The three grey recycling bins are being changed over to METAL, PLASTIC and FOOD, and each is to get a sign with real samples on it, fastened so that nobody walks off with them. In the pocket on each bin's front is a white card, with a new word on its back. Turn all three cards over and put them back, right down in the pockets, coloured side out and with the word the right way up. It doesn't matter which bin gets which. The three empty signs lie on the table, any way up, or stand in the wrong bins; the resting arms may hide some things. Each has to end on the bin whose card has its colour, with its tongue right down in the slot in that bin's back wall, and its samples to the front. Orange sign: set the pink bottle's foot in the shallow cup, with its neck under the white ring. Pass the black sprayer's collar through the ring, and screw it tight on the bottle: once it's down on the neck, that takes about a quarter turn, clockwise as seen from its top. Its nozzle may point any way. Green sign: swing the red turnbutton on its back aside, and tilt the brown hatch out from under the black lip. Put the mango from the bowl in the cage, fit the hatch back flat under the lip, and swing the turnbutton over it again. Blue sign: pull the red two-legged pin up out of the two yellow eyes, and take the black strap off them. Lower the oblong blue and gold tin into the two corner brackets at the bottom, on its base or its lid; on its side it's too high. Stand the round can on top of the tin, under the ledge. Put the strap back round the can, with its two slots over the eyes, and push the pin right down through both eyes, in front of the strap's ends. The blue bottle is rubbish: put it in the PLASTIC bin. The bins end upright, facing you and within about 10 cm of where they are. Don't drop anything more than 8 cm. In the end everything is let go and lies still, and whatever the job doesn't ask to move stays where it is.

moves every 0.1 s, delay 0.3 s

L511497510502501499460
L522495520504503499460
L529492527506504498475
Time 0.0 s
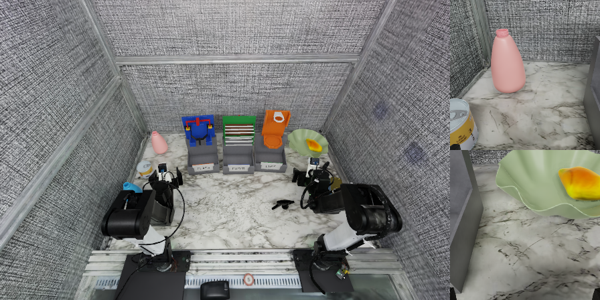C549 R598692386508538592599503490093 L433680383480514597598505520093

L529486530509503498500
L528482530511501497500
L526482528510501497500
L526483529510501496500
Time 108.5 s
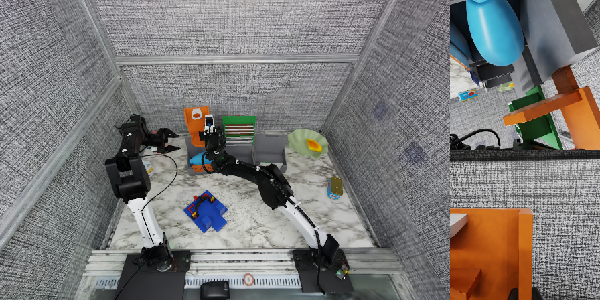C549 R480644425488476596599503513007 L446666410577551538480463591059

R499503501499501497494
R499503501
R499503500
R499503501
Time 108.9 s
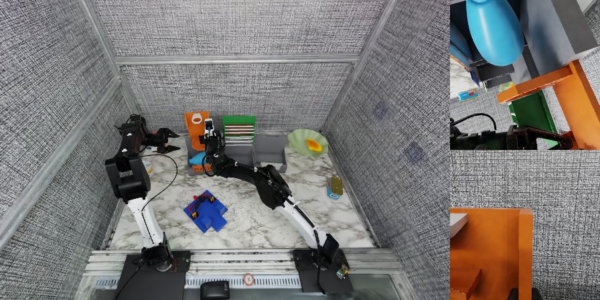C549 R479649425487477597599502513007 L446666410577551538480463591059

R499503501
R499503500
R499503500
R499503501
R499503501
R499503501
R499503501
R500503501
R500503501
R500504501
R500504501
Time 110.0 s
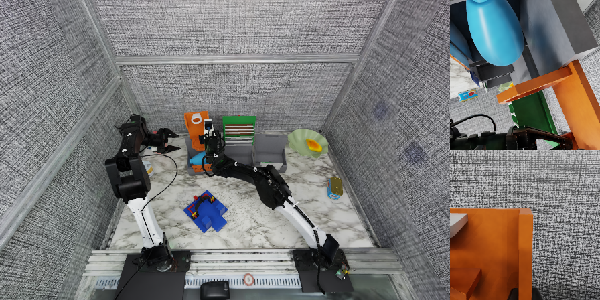C549 R479648425487477597599501513007 L446666410577551538480463591059

R500503501
R500502500 L496504503503500507534
R499500500500500500494 L492508506506500515534
R499500500500500500520 L488511509509500521518
R499500500500500500520 L486511511511501524500
R501504485500499502516 L486509512513501526500
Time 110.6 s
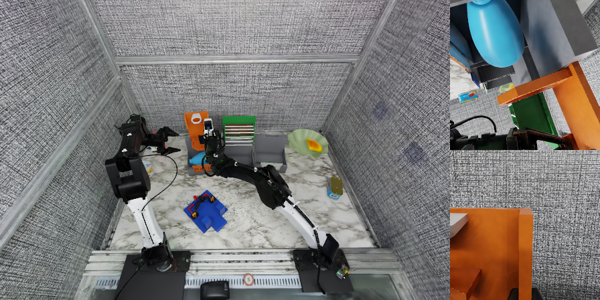C549 R479648425487478597599500513008 L444669410574556538482462591093

R503502470501498505500 L486509513513502527500
R504496471503498507500 L488506510510501521500
R504473461506498512500 L487505512511501521500
R503464454508497514500 L485506512512501523500
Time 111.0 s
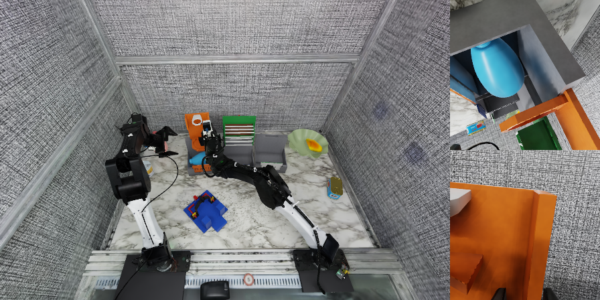C549 R480659425487485598599490511025 L441672412562566542491453588093

R504463461507497514500 L485508513513501525500
R504460474508498516500 L484506516514501527500
R506454487509498517500 L482505518515501528500
R509454492508499516500 L480504519515501529500
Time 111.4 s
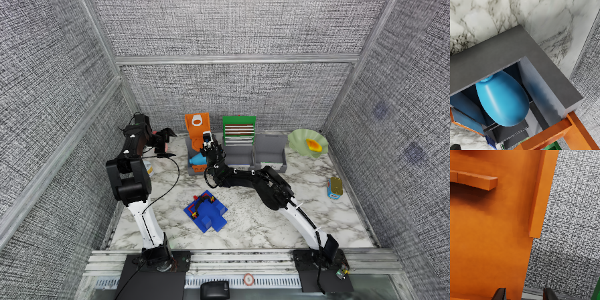C549 R479664413486487598598487513025 L437676413547575546503446584093

R509456493508498515500 L479503519515501529500
R508457493507498515500 L479502520516501529500
R507460494507498514500 L479501521516501529500
R505469495505498512500 L479499521516501530500
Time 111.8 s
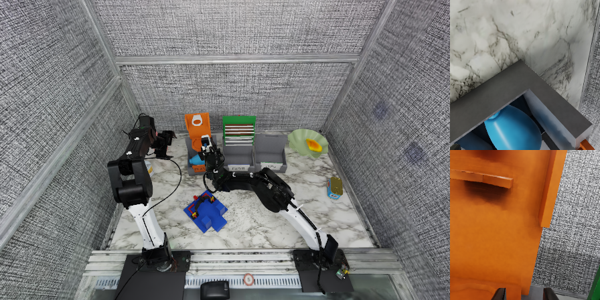C549 R479662412486485598599489512025 L433681416529580552518442579093

R502486497503499507500 L478497523517500530500
L478496523517500530500
R499510501 L477495523518500530500
R498511501498500498500 L477493523518500530500
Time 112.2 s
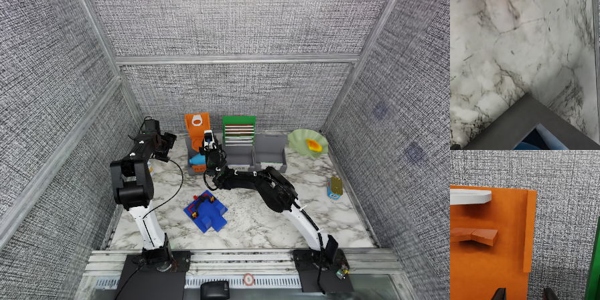C549 R481650410488477596599501513025 L429685418513581558533442574093

R498511501498500497500 L478491523518500530500
R498509502498500497500 L478488524519500530500
R498509502 L479487524519500530500
R498508502 L479488524519500530500
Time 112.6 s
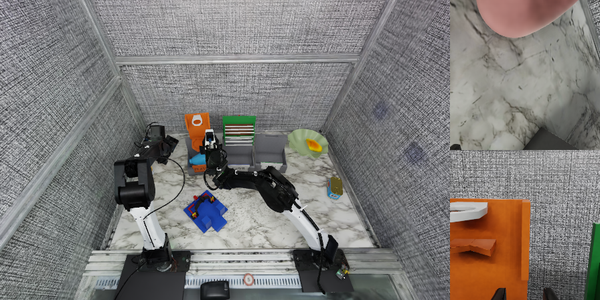C549 R481650410488476596599502513025 L424690421492575566550446567093

R498507501 L479490523518500530500
R498507501 L480494523517500530500
R499505501 L480500522516499530500
R499505501 L481503520515499529500
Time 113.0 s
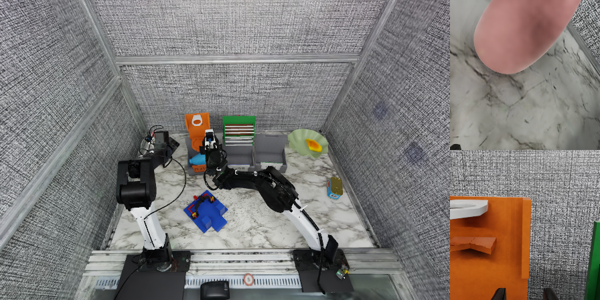C549 R481651410488477597599501513025 L420689424476561575565452559093

R499504500 L482501519515499529500
R499503500 L482497519516499529500
R500503500 L483495518517499529500
R500503500 L483495516517499529500
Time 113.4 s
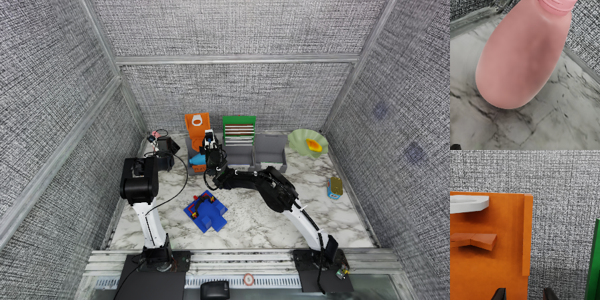C549 R481651410487478597599500513025 L416693427465549580575464555093

R500503500 L487491511514499522500
R499502500 L488489510514499520500
L489487509514499519500
L489492508513498518500
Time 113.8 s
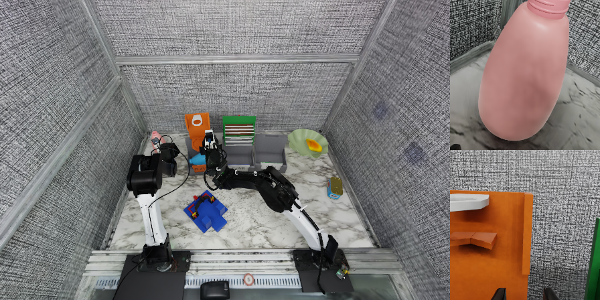C549 R481652410487478597599500513025 L413697431457532584583478551093

L490495506509498514500
L489491506510498513500
L488487507511498513500
L487490508512498514500
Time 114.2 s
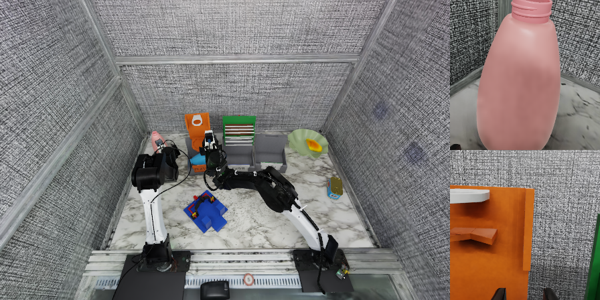C549 R481653411487479597599500513025 L412698432455520587587489548093

L488496506511498514500
L490495504509498511500
L493491503508498507500
L495487502507498505500
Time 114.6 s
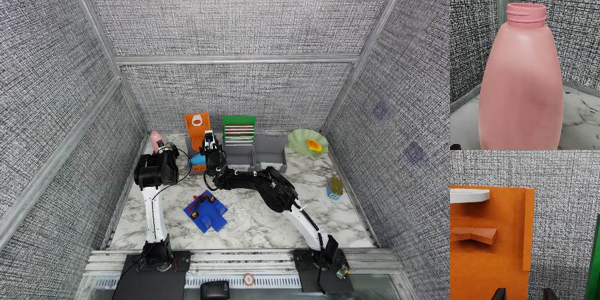C549 R481653411487479597599500513025 L410697434454510588588495547093

L495488502507499503500
L495492502506499502500
L495493501505499502500
L496496501504498501500
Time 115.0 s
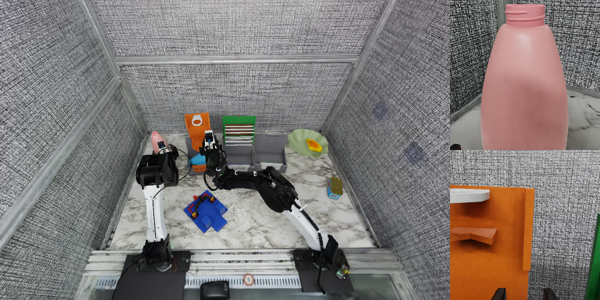C549 R481653411487479597599500513025 L410696434453506588588498547093

L497500500
hold
hold
hold
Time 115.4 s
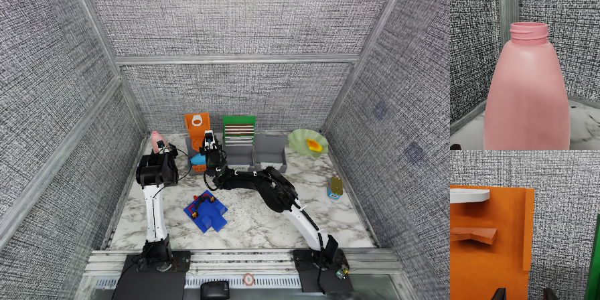C549 R481653411487479597599500513025 L409695434452501588588497548093

hold
hold
hold
L498501504
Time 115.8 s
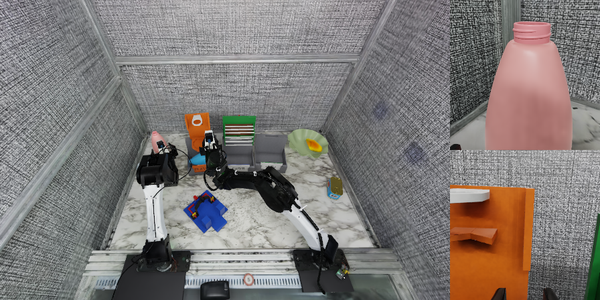C549 R481653411487479597599500513025 L409695434451501587587497549093

L495500509
L493501512
L492504513
L492507513497501500500
L493509513496501500500
L494509513496501500500
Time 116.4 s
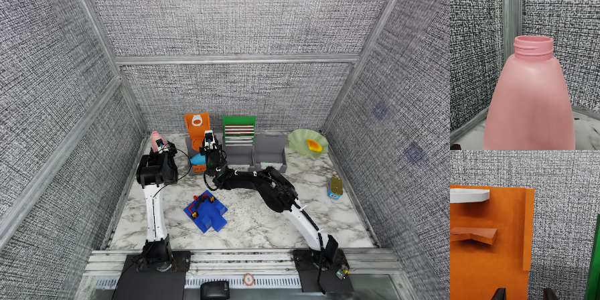C549 R481653411487479597599500513025 L406692438450498587587496550093

L496509512496502500500
L498508510496502500500
L498508509496502500500
L498508509496502500500
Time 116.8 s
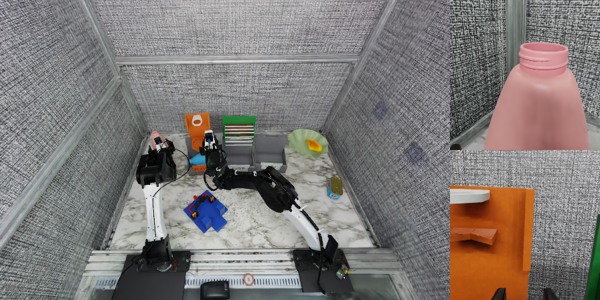C549 R481652411487478597599500513025 L403692441449498586586496551093

L498508510497502500500
L499508508497502500500
L501508505497502499500
L502508503496502499500
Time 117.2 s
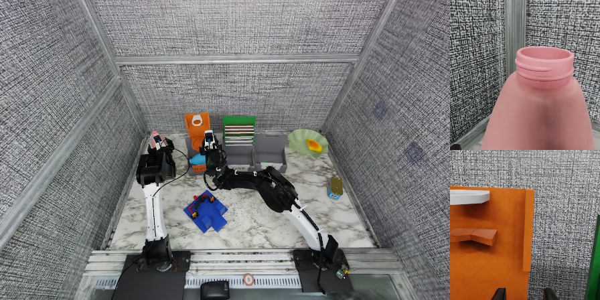C549 R481652411487478597599500513025 L402693444449498586586496551093

L502506502497502500500
L502505502497502500500
L502504502498502500500
L502504502
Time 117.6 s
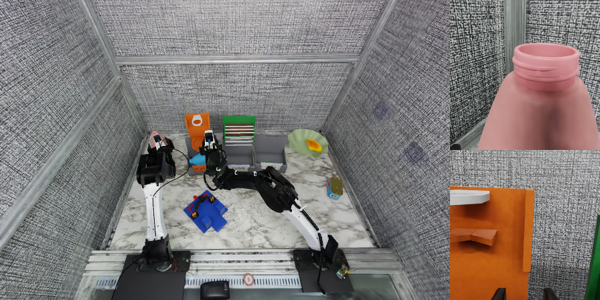C549 R481652411487478597599500513025 L401694445449499586586497551093

L501502501
hold
hold
L500501500500500500460
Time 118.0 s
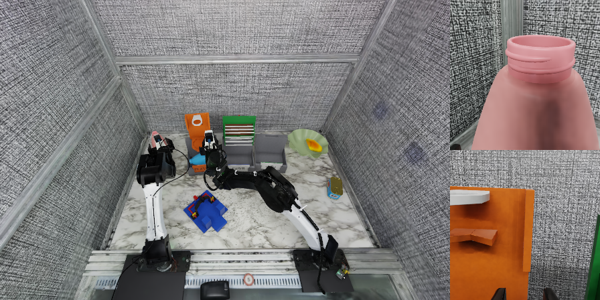C549 R481652411487478597599500513025 L402694445450501587587497550093

L500500500500500500460
L500500500500500500460
L500500500500500500460
L500500500500500500460
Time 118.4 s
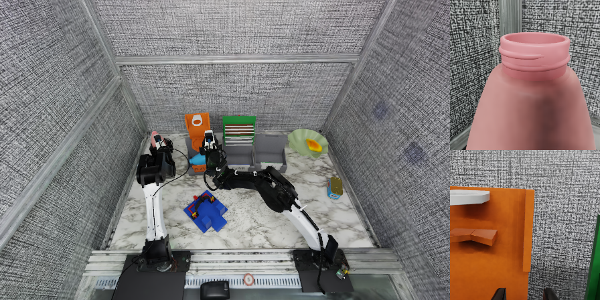C549 R481652411487478597599500513025 L402695445450501587587498550073

L500500500500500500460
hold
hold
hold
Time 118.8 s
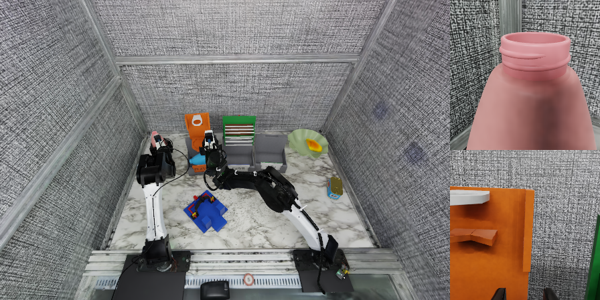C549 R481652411487478597599500513026 L402695445450501587587498550073

hold
R508483495498496501500 L500490500
R516466490496492502500 L500479500
R525467483493487503500 L501469499
R533464479492483507500 L503459497500501500490
R533477479491482508500 L511451488503504501490
R527497480490482507500 L519446480507507503490
R519511482489482504500 L524448476508509504490
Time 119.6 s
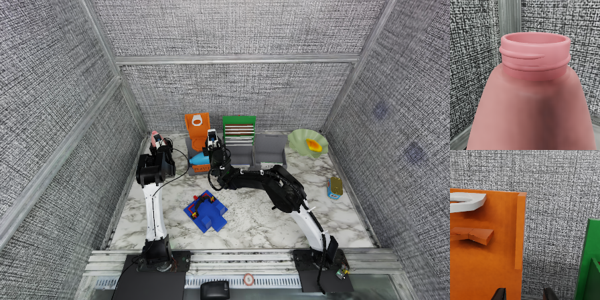C549 R489644405478484596597502523026 L402692445451504587587499549073

R517517481489482503500 L528447475510510504490
R519513480489482504500 L530444475511510504490
R522505479490483505500 L532440475513511505490
R522501478491483506500 L534438475514512505490
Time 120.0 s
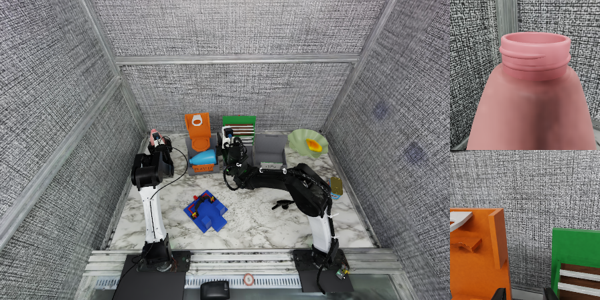C549 R498647401464492593593508536026 L406685437456503590590500544073

R522502477491483506500 L534439473514512505490
R521506476490483505500 L533442472513511505490
R521510476490483505500 L535444472513511504490
R522510475489482505500 L537446472512511504490
